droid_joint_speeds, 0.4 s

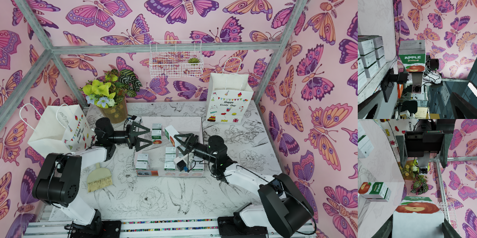R joints 29 77 30 41 -31 -90, 297 -41 231, 50 86 -8, 8 4 100, 50. L joints -10 96 45 48 81 -88, 317 82 237, -2 -100 -1, 3 -1 100, 92. Camera -133 -40 919, 62 -1 -78, -3 -100 -1

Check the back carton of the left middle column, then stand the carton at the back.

[-0.15, 0.42, 0.29, 0.17, -1.08, -0.02, 0.58, 0.00, 0.00, 0.00, 0.00, 0.00, 0.00, 0.00]
